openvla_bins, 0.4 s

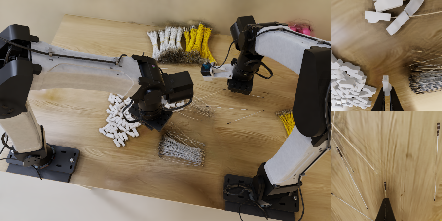R 217 -67 760, 1 41 91, 24 -88 40, 0. L -42 42 705, -2 44 90, 83 50 -23, 9. Camera 704, 0 -41 -91

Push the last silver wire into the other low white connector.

99 105 120 153 116 96 0 113 105 117 94 141 129 0
